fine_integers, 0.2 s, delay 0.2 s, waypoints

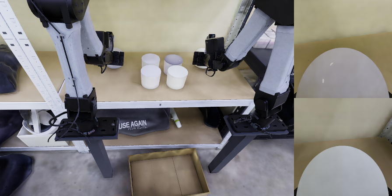R 407 -225 525, 89 -15 -42, -15 -99 3, 89. L 410 259 522, 84 -14 -53, -16 -99 0, 88. Camera -314 133 970, 69 -6 -72, -5 -100 3
40719,-22526,52526,25581,-1718,16204,8892,41015,25925,52174,26726,-2219,14804,8797

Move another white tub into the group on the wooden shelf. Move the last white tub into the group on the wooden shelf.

41213,-22398,54344,25336,-1888,16862,7170,41474,25858,54040,26425,-2266,15200,7216
